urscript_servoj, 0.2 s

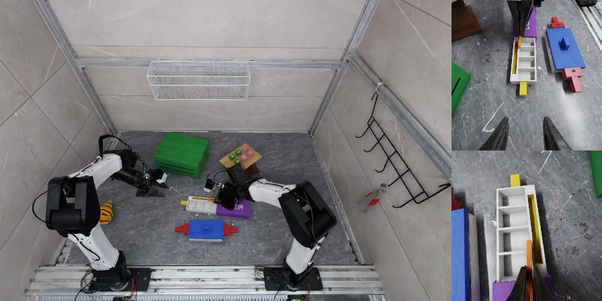R joints 33 99 53 -13 -28 -37, 284 -29 51, 12 64 -76, 98 -22 -3, 5. L joints 2 103 71 -69 49 104, 294 188 118, -9 -76 -64, -99 11 0, 36. Camera -138 -54 877, 65 -1 -76, -1 -100 1
servoj([0.5777, 1.7299, 0.9165, -0.2333, -0.4944, -0.6383]) # right
rq_move(241) # right
servoj([0.0353, 1.7894, 1.2392, -1.2122, 0.8549, 1.8080]) # left
rq_move(156) # left

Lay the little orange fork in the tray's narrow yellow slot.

servoj([0.6213, 1.7964, 1.0312, -0.1858, -0.5386, -0.6307]) # right
rq_move(250) # right
rq_move(155) # left
